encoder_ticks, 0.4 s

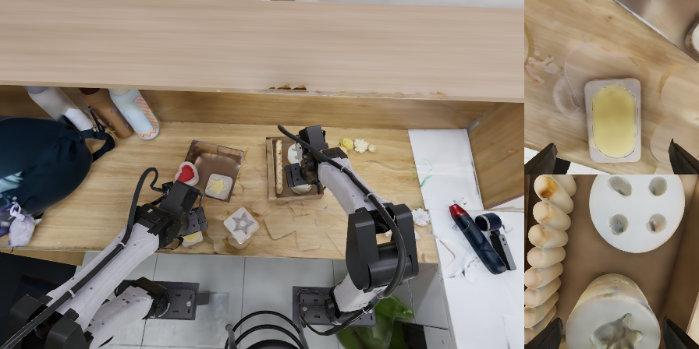R joints 13 103 68 -39 0 0, 372 -156 61, 27 6 -96, 24 -97 0, 80. L joints -22 69 38 -48 -10 -42, 207 191 63, 25 9 -97, 36 -93 1, 91. Camera 20 -33 852, 41 1 -91, 3 -100 1
2198,3223,2825,1602,2053,2043,80,1797,2833,2479,1503,1939,1572,91

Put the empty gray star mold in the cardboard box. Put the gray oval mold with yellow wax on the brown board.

2198,3209,2847,1560,2052,2043,78,1779,2847,2472,1517,1918,1527,92
